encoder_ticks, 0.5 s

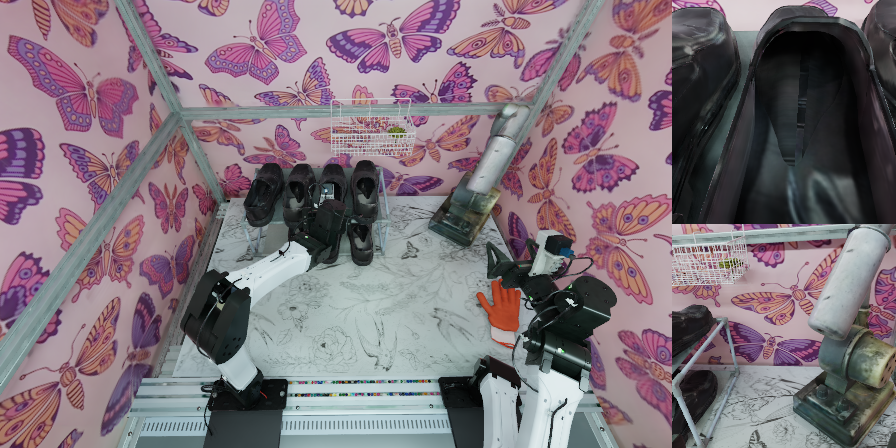R joints -30 25 41 -18 -35 0, 233 -326 351, 99 10 -4, 10 -99 -3, 92. L joints -36 95 70 -1 -32 -13, 449 92 243, 93 -1 -38, -2 -100 -2, 92. Camera -127 65 868, 64 0 -77, -1 -100 -1
1708,2332,2511,1842,1648,2050,92,1642,3133,2847,2040,1682,1898,92

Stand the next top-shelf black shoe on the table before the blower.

1708,2332,2511,1842,1648,2050,92,1642,3135,2863,2045,1696,1900,92
